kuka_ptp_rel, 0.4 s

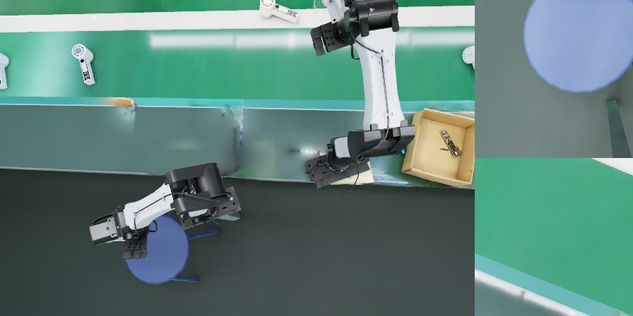R joints -13 77 95 -83 -6 -12, 277 -278 297, 44 0 -90, 0 -100 0, 95. L joints 90 66 35 -41 -11 16, -31 460 61, -19 31 -93, 94 -22 -27, 95. Camera -136 37 1037, 25 4 -97, -32 -94 -12

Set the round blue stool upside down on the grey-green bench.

L: PTP_REL {A1 2.81, A2 2.18, A3 -0.60, A4 2.04, A5 1.37, A6 0.25}
